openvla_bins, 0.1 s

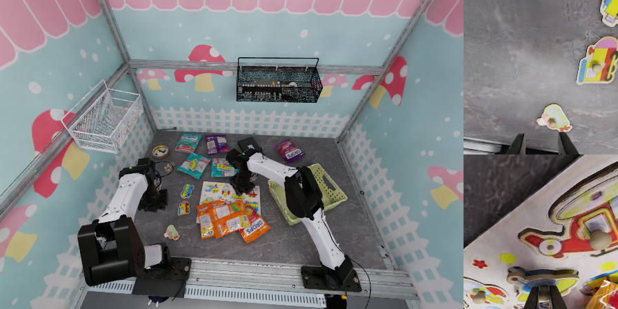R 35 185 896, -14 72 68, 75 53 -41, 11. L -291 219 766, -1 64 76, 98 -15 13, 28. Camera 833, 1 -64 -77

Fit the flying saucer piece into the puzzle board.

128 130 129 127 128 128 19 128 128 128 128 128 128 76
